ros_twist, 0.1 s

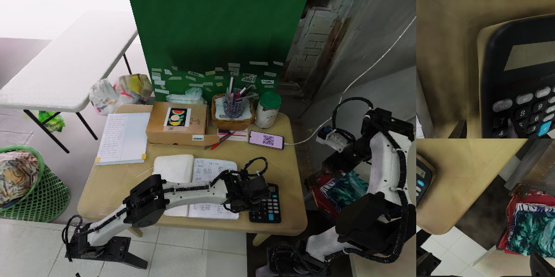R 277 -441 207, 12 12 -99, 65 -76 -1, 93. L 182 -186 26, 13 -37 -92, -1 -93 37, 38. Camera -98 -39 877, 56 3 -83, 7 -100 1

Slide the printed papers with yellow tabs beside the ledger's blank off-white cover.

right_twist: {linear: {x: 0.000, y: 0.000, z: 0.000}, angular: {x: 0.00, y: 0.00, z: 0.00}}
right_gripper: {position: 0.094}
left_twist: {linear: {x: 0.000, y: 0.065, z: 0.108}, angular: {x: -0.01, y: 0.02, z: -0.01}}
left_gripper: {position: 0.038}
